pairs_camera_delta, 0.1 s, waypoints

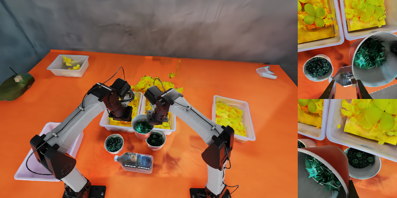R 23 131 727, -24 57 79, 96 2 27, 6. L -109 103 686, 24 53 82, 95 6 -32, 33. Camera 834, 3 -66 -75

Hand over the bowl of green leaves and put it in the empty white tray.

R: position x=-7 y=-3 z=+1 rotation rx=+0.8 ry=+0.6 rz=+0.1 grip=-1 | L: position x=+6 y=-5 z=+5 rotation rx=+1.0 ry=-1.2 rz=+0.2 grip=-1
